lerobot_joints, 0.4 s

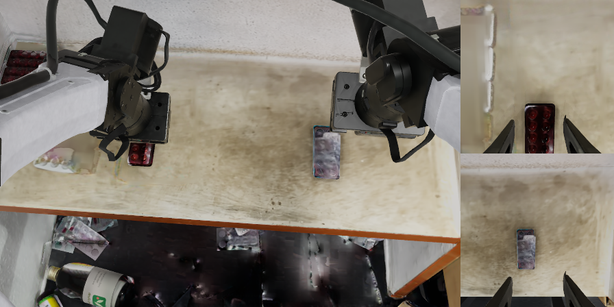R joints 19 90 69 -50 6 18, 339 -132 121, 35 1 -94, 0 -100 -1, 50. L joints -12 99 56 -29 -4 -12, 353 167 26, 33 1 -94, 1 -100 -1, 50. Camera 1 3 700, 43 4 -90, 8 -100 -1
{"right_j1.pos": 18.7, "right_j2.pos": 90.3, "right_j3.pos": 69.4, "right_j4.pos": -50.0, "right_j5.pos": 6.3, "right_j6.pos": 17.9, "right_grip.pos": 55, "left_j1.pos": -12.1, "left_j2.pos": 98.9, "left_j3.pos": 56.2, "left_j4.pos": -29.0, "left_j5.pos": -4.1, "left_j6.pos": -12.1, "left_grip.pos": 54}

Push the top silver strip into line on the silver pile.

{"right_j1.pos": 18.7, "right_j2.pos": 90.3, "right_j3.pos": 69.4, "right_j4.pos": -50.0, "right_j5.pos": 6.3, "right_j6.pos": 17.9, "right_grip.pos": 55, "left_j1.pos": -12.0, "left_j2.pos": 96.7, "left_j3.pos": 59.0, "left_j4.pos": -34.2, "left_j5.pos": -4.0, "left_j6.pos": -12.0, "left_grip.pos": 54}
